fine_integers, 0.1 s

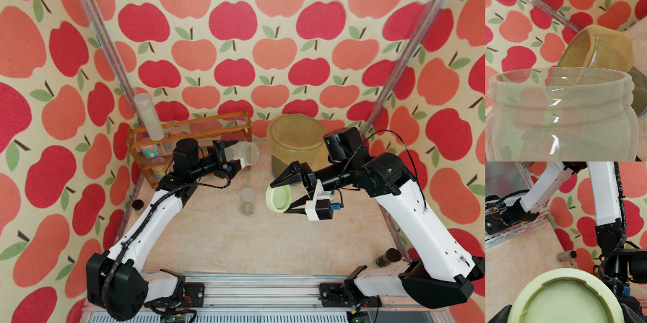R 143 -26 426, -18 91 -38, 43 42 80, 78. L 349 88 357, 56 -81 -16, -51 -19 -84, 80. Camera -134 72 883, 65 0 -76, 0 -100 0
14331,-2606,42557,-3793,-22956,-14521,7792,34946,8845,35689,-12974,19782,-20151,7954

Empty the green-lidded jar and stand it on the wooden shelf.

13349,-2992,39716,-5020,-22513,-12632,6332,38264,7667,40512,-11120,17735,-18779,6210
